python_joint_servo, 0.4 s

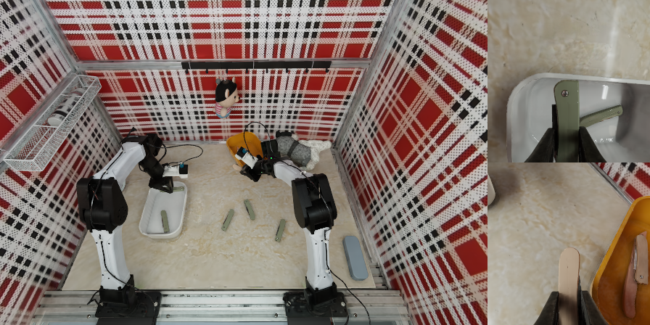R joints 15 124 90 -16 -31 -36, 502 -74 95, 38 66 -65, 89 -46 5, 21. L joints -4 123 109 -81 17 80, 392 226 121, -11 -30 -95, -99 -9 14, 21. Camera -120 -73 902, 64 0 -77, 0 -100 0
right.servo_j([0.268, 2.161, 1.578, -0.276, -0.543, -0.631])
right.gripper.move(0.021)
left.servo_j([-0.077, 2.144, 1.905, -1.409, 0.302, 1.395])
left.gripper.move(0.021)

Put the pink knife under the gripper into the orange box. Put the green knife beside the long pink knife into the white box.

right.servo_j([0.247, 2.340, 1.861, -0.241, -0.447, -0.490])
right.gripper.move(0.009)
left.servo_j([0.000, 2.101, 1.781, -1.353, 0.319, 1.541])
left.gripper.move(0.008)
